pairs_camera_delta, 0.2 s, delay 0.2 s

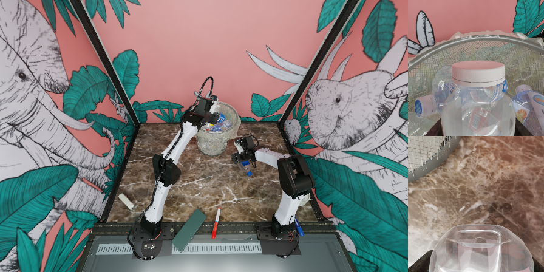R 233 142 1000, -16 23 96, 94 -27 22, 85. L 53 -125 881, 38 -22 90, 88 38 -28, 57. Camera 890, 0 -63 -78

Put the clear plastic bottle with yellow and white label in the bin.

R: position x=+1 y=+0 z=+0 rotation rx=-0.3 ry=+0.0 rz=+0.0 grip=-5 | L: position x=-1 y=+1 z=+0 grip=+22
